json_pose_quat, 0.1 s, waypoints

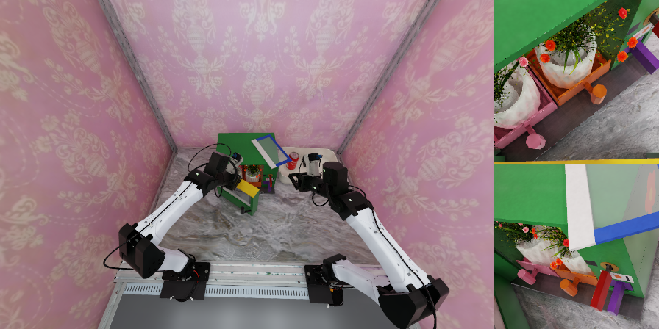R 315 -148 304, 70 52 -48, 38 -85 -37, 39. L 343 106 244, 56 -39 -73, -56 -83 1, 50. Camera -100 40 889, 63 2 -78, 2 -100 0
{"right": {"position": [0.315, -0.148, 0.304], "rotation": [0.261, -0.856, -0.087, -0.438], "gripper": 0.039}, "left": {"position": [0.343, 0.106, 0.244], "rotation": [0.113, 0.889, -0.273, 0.350], "gripper": 0.050}}

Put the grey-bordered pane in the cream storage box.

{"right": {"position": [0.316, -0.149, 0.305], "rotation": [0.260, -0.856, -0.083, -0.439], "gripper": 0.040}, "left": {"position": [0.342, 0.106, 0.277], "rotation": [0.110, 0.886, -0.270, 0.360], "gripper": 0.038}}
